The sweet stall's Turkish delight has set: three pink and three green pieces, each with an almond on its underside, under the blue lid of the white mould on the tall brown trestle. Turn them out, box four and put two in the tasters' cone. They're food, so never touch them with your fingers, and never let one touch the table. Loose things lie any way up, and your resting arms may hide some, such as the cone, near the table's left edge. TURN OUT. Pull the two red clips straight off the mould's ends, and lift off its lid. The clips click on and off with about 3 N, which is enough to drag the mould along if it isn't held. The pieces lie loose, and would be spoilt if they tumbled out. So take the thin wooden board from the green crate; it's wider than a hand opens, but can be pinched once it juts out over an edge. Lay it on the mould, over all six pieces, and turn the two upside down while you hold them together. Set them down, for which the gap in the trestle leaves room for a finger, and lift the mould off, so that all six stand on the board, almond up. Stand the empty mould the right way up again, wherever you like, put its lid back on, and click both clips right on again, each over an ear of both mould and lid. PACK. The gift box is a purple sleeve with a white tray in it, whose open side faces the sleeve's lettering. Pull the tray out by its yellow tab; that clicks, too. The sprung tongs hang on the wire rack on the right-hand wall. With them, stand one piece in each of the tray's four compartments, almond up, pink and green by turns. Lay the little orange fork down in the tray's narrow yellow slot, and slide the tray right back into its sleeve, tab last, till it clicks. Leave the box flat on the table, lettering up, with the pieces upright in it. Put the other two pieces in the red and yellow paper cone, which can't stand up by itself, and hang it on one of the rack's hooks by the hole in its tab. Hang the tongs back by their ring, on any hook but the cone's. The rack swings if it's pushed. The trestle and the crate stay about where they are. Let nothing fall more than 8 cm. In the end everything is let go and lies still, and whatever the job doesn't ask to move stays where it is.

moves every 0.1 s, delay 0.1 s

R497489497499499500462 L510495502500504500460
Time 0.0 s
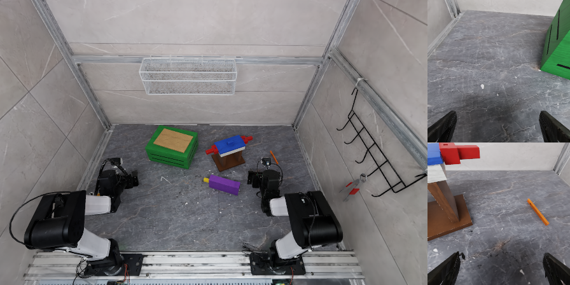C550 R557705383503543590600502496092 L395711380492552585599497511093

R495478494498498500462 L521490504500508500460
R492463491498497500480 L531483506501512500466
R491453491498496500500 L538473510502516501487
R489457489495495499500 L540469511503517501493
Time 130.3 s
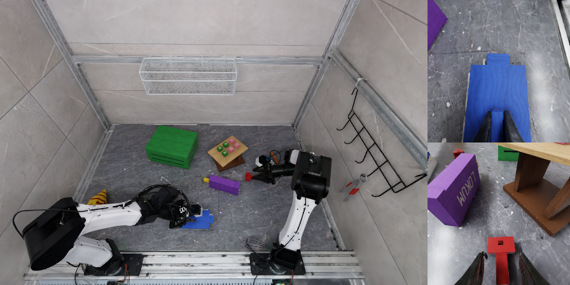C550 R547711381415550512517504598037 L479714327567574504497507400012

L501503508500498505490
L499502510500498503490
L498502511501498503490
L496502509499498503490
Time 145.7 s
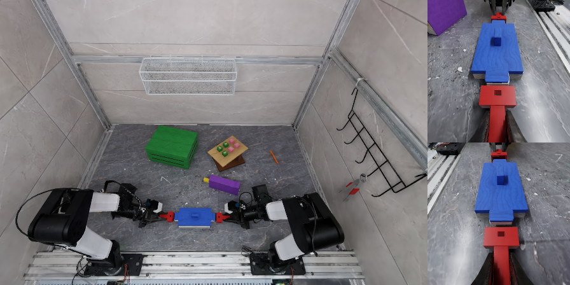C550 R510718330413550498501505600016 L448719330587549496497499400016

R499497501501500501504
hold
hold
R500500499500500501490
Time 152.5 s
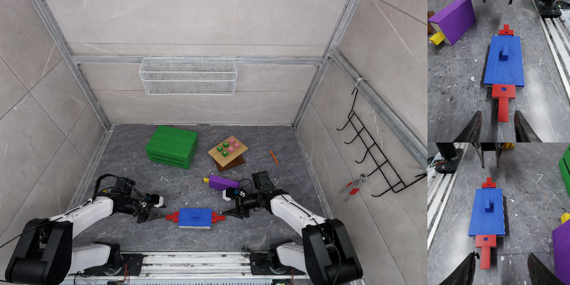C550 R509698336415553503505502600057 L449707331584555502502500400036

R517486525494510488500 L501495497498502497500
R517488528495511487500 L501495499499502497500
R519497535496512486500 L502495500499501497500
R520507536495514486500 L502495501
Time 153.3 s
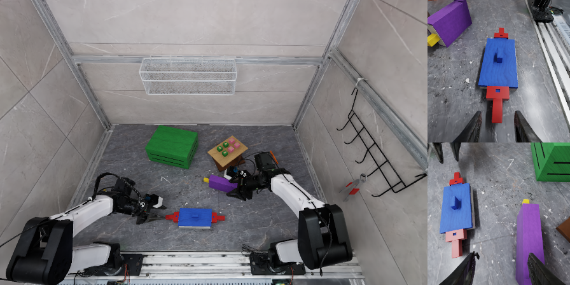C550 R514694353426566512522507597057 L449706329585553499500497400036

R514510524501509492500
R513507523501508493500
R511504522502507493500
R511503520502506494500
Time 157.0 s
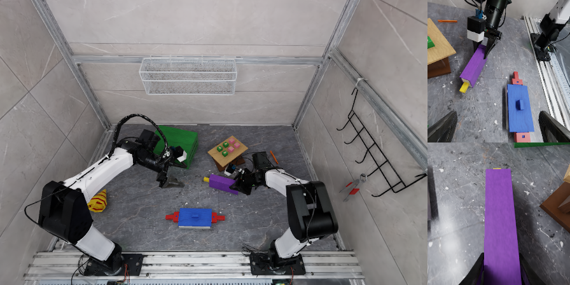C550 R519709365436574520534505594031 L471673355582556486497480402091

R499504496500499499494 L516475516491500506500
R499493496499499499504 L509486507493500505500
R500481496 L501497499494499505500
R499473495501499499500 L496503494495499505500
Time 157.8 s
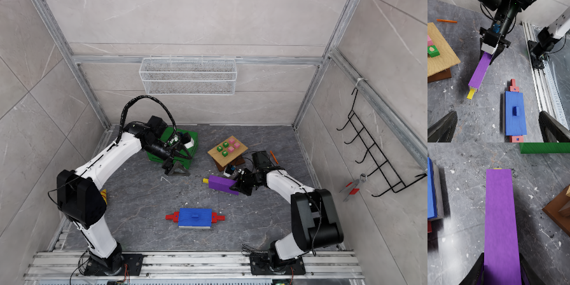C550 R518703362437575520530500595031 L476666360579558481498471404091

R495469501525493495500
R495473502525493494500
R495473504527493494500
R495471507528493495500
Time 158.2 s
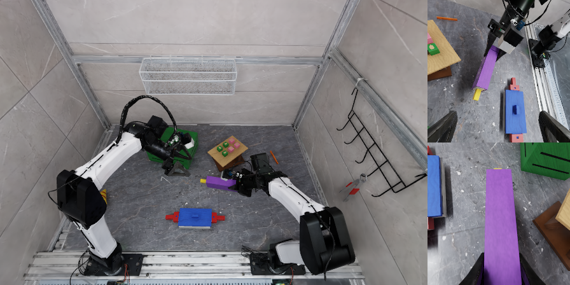C550 R516697359439574529520479596031 L476666360579559481499471404091

R496469507529493495500
R495467508530493495500
R494466508530493495500
R494466507531493496500
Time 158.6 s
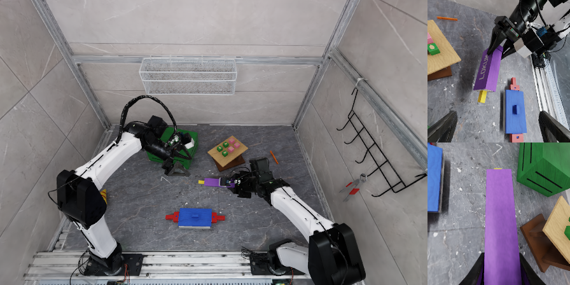C550 R514692356440570540509456589031 L476666360579559481499471404092

R494465508531493496500
R495465508531493496500
R494462508531493496500
R494461507532493496500
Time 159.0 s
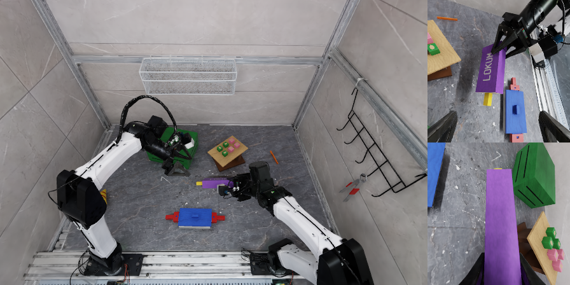C550 R512688354440563550497436577031 L476666360579559481499471404092

R493461507532493497500
R493460507532494497500
R494460507532494497500
R493458506532494497500
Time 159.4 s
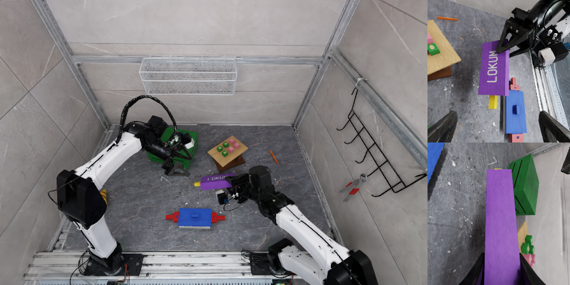C550 R510684352438554557486421559031 L476666360579559481499471404092

R494456506533493498500
R495461507526496500500 L508504499
R498467508519498502500 L513508498
R498471508513500503500 L517512497
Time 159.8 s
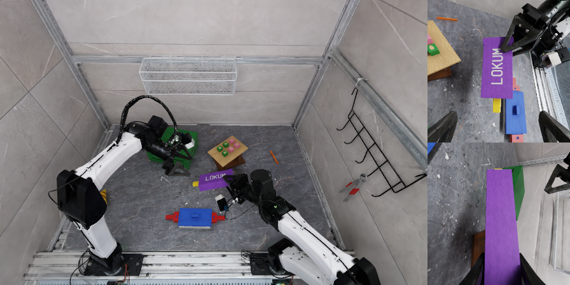C550 R509680351436545562477411540031 L477666360579559481498471404092

R499473508511501504500 L511513498
R499474507509502504500 L507513500
R499475507509502504500 L506511502
R499477506507501504500 L506511501
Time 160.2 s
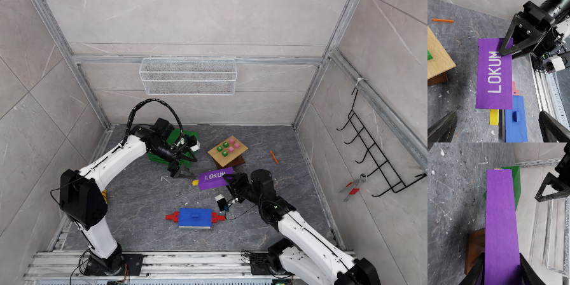C550 R508678352436542564476410536031 L481668359579558480497471404092

R499481505506501503500 L507511500
R500486504504501502500 L506511500
R500489503503501502500 L506512500
R500491502 L505512500
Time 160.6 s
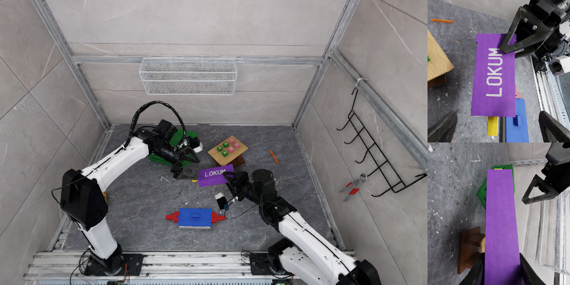C550 R508675353435538566478408532031 L484670358579558480497471404092

R500495502 L503510500
R500498501 L501508501
L499507501
L499507501
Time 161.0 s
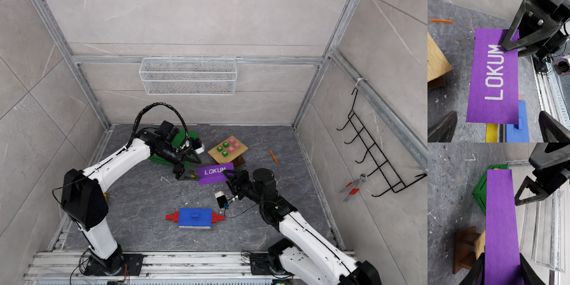C550 R508673353435536567479407530031 L485671358579558481498471404092

L499507500
L498508500
L498506500
L499503500
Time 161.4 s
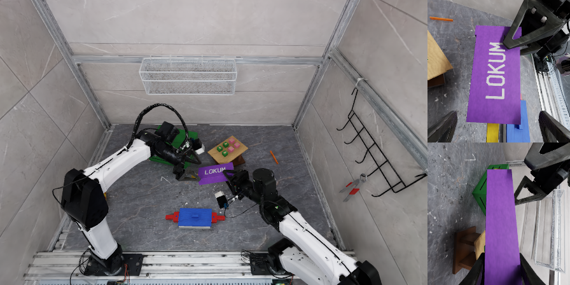C550 R508673353435536567479407530031 L485672358579559481498471404092

hold
hold
hold
hold
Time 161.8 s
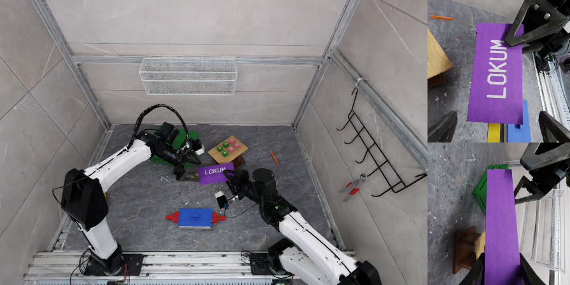C550 R508673353435536567480407530031 L485673358579559481499471404092

hold
L506503499501501499500
L513507498501502498500
L519511497501502498500
L522512498501502498500
L522515500500502498500
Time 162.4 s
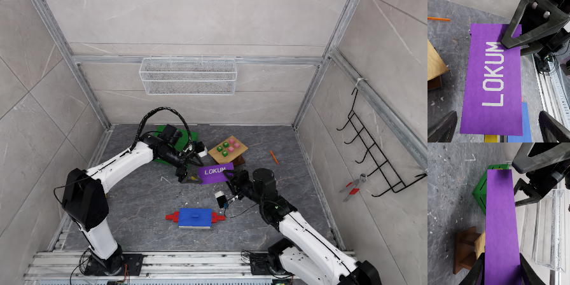C550 R508673353435536567480407530031 L488674357579558480496472404092

L522517503
L516515504
L510511504
L504506504500500499470
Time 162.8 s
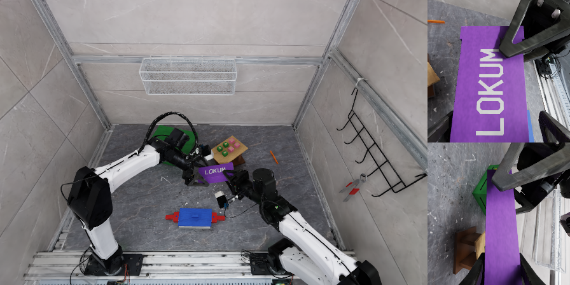C550 R508673353435536567480407530031 L494678356579557479494472404092

L502504504500500499470
L502505503500500500483
L503504500499501499494
L503504500499501499494
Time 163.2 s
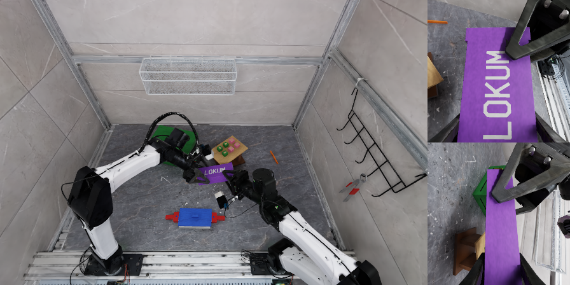C550 R508673353435536567480407530031 L494678357579557480496473404068

L502503499499501499494
L502502499499501500504
hold
R500498500500500500524
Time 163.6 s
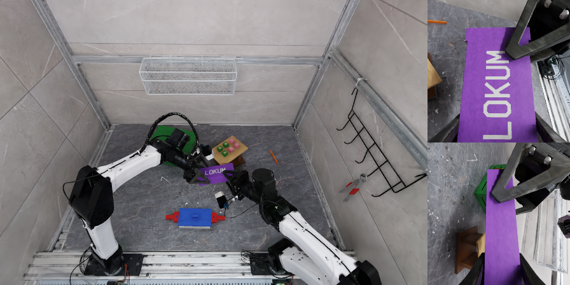C550 R508673353435537567479407531031 L494679357580557479495472404068

R499498500501499500524
R499498500501499501515
R499498500 L498497500
L498496501
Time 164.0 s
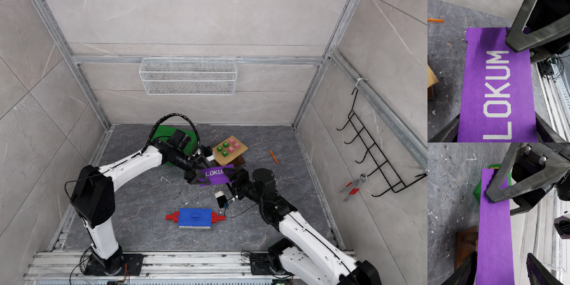C550 R508673353436536567480407530054 L495680357579557478494472404068

R498501498 L498496501
R498501498 L499496502
R499501498 L499496502
R508498491 L500495502
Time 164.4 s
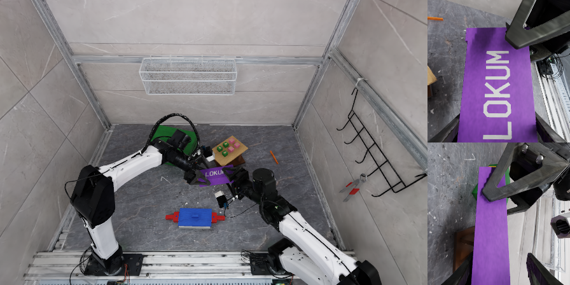C550 R508673353435536567480407530054 L495680356579557478494471405068

R517494483499500499500 L500495502
R525492476 L500496501
R526495472497499497500
R517503480496498497500 L501511499503500502500
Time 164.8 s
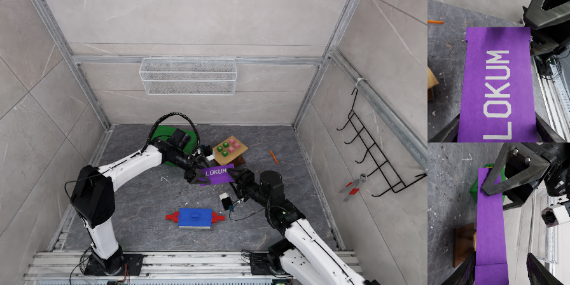C550 R513668349435533569482406528054 L495679356580556478493472404068

R507508487495498496500 L503522499506501504500
R500510493495498497500 L505537499509502507500
R500508496496498497500 L507547498511503509500
R500506497497499497500 L509549500512504509500
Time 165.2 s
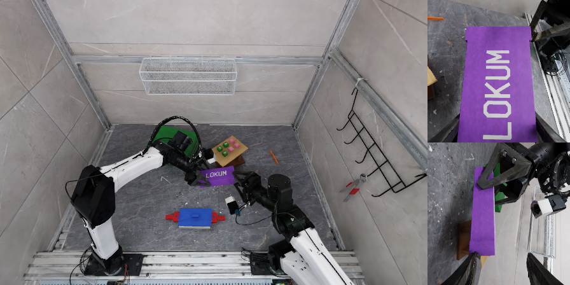C550 R517667346436534569482406529054 L496684356577560480493476403068

R500505497498499498500 L509554502513504510500
R500504498 L508556504513503510500
R500503498 L507554503513503509500
R500502499 L507551503513503508500
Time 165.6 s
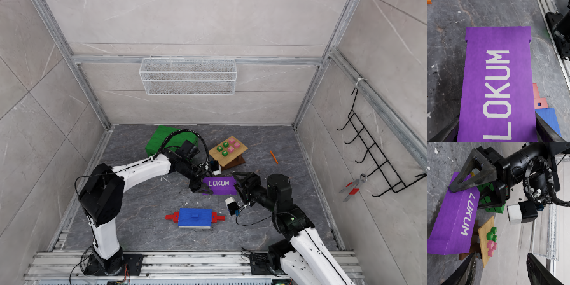C550 R517668345436536568480407531054 L498697354570569482490485402068

L506546504512502507500
L506540505511502506500
L504529505508501504500
L502526504506500503500
